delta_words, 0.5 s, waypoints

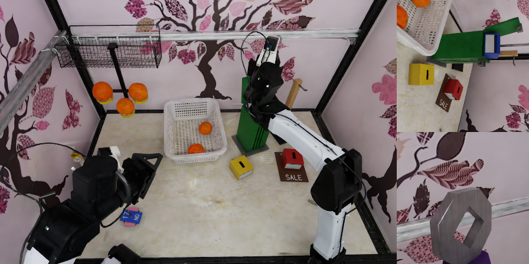R 236 398 674, 44 -21 88, 90 1 -45, 24. L -117 504 318, 47 42 78, 39 -89 24, 61. Camera 873, 0 76 65, 100 1 0

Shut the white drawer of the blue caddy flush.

R right 8 down 15 away 3 tipaway 0 close 24 L right 0 close 1
